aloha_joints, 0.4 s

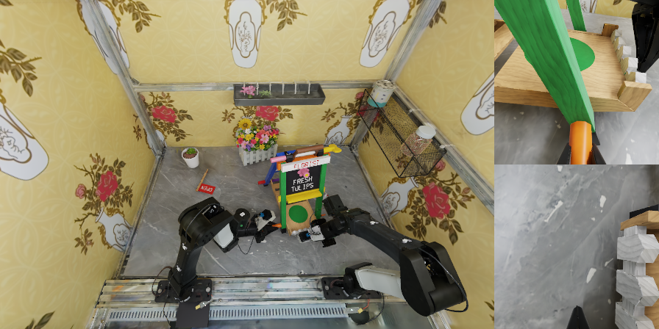R joints 13 70 32 -40 -25 -91, 173 -185 47, 4 46 -89, 95 24 17, 0. L joints -47 117 29 69 32 6, 228 -46 44, 20 -93 -31, -97 -23 7, 16. Camera -140 64 889, 65 0 -76, -1 -100 -1
[-0.815, 2.050, 0.502, 1.201, 0.551, 0.107, 0.17, 0.231, 1.225, 0.550, -0.705, -0.441, -1.581, 0.00]

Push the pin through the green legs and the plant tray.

[-0.815, 2.051, 0.502, 1.204, 0.547, 0.106, 0.15, 0.229, 1.241, 0.603, -0.653, -0.453, -1.599, 0.00]
